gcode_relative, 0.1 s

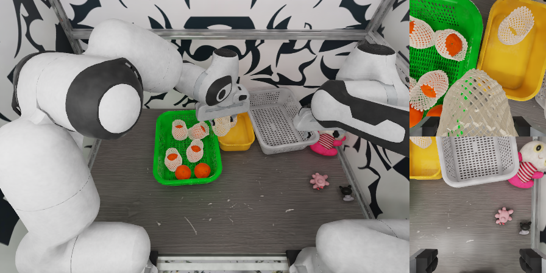R 325 -304 322, -2 -1 -100, 1 -100 1, 78. L 482 -11 213, -5 -3 -100, 26 -97 1, 63. Camera -103 67 858, 62 -1 -79, -1 -100 1

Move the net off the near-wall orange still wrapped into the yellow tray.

T1 G91 G1 X0.0 Y0.0 Z0.0 A0.0 B0.0 C0.0 S78.0
T2 G91 G1 X9.2 Y-10.6 Z-3.1 A-0.1 B0.4 C0.0 S45.6
